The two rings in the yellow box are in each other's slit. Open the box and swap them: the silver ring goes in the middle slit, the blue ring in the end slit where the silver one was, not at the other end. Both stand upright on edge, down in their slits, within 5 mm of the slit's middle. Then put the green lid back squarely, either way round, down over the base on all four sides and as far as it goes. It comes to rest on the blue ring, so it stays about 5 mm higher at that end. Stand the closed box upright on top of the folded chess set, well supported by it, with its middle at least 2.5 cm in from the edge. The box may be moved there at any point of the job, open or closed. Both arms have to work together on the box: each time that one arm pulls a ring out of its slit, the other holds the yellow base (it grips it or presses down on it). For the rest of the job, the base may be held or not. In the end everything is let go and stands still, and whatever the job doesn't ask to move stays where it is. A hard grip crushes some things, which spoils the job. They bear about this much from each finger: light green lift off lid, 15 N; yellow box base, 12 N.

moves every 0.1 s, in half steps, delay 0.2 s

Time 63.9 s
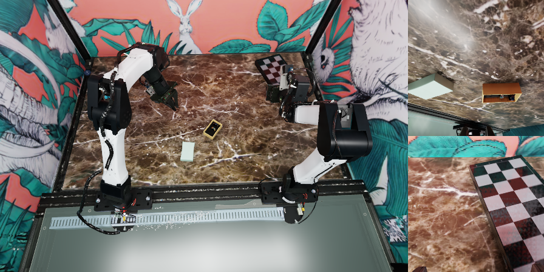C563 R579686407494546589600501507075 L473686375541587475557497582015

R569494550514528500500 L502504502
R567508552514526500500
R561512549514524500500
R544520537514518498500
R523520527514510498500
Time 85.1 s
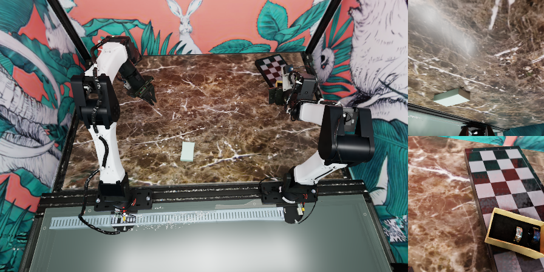C563 R580686403492555583598488517095 L451684380543587475556496583015

R411506432479462488500
R415508430479464488500
R418506428479464486500
R420504429479464486500
R423502431482466484500
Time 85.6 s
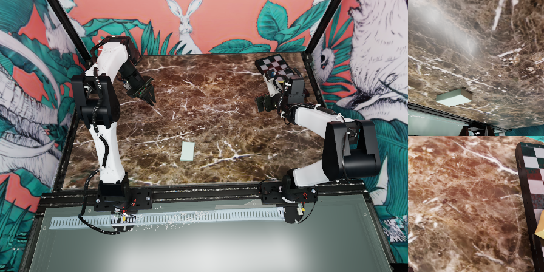C563 R563685393479562575591484539095 L451684380542587474557497582015

R425498433482466484500
R425490437484466484500
R426482441485468486500
R426482441487468487500
R426486439487468487500
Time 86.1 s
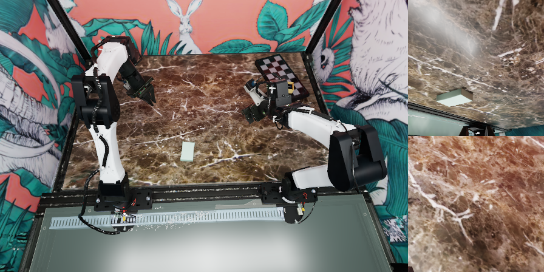C563 R547688381469572562579483559095 L451684380542587474557497582015

R428490440487468487500
R430492440487468487500
R430496440485468486500
R430502440484468484500
R431504438484468484500
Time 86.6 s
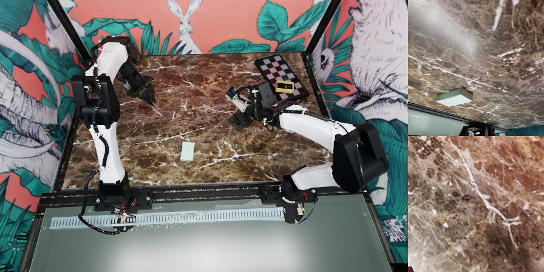C563 R531687371463578550564483575095 L451684380542587474557497582015

R431504438484468484500
R433502438484470484500
R433502438484470484500
R433500436483470486500
R437500437483470486500
